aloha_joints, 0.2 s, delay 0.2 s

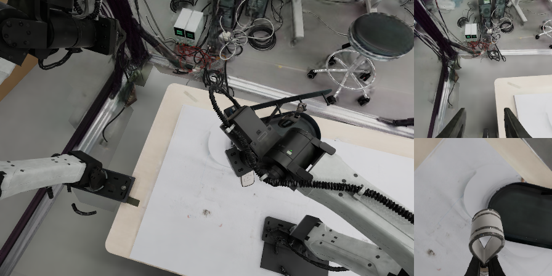R joints 60 72 60 -59 9 16, 157 -89 152, 30 21 -93, 67 -74 5, 10. L joints -13 67 83 -61 -8 -6, 301 262 315, 71 -2 -70, -6 -100 -3, 44. Camera -32 -50 704, 35 9 -93, 26 -96 0
[-0.234, 1.162, 1.446, -1.071, -0.147, -0.099, 0.46, 1.053, 1.253, 1.055, -1.031, 0.152, 0.281, 0.10]

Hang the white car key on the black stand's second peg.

[-0.234, 1.162, 1.446, -1.071, -0.147, -0.099, 0.47, 0.836, 0.888, 0.836, -0.853, 0.149, 0.146, 0.00]
